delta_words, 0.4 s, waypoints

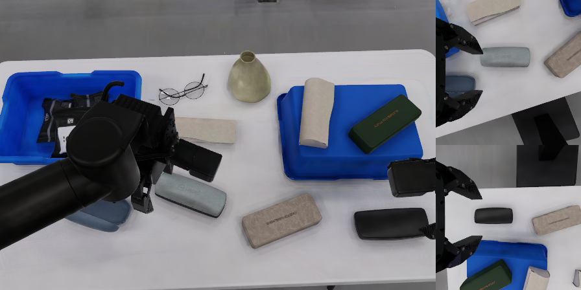R 372 708 237, -1 100 9, -6 -9 99, 83. L -123 756 286, -3 100 -8, -35 -9 -93, 83. Camera 852, 0 89 46, 100 0 0

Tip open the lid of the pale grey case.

R right 0 tipaway 0 close 1 L right 68 down 20 away 29 tipnear 6 cw 1 tipleft 2 open 1
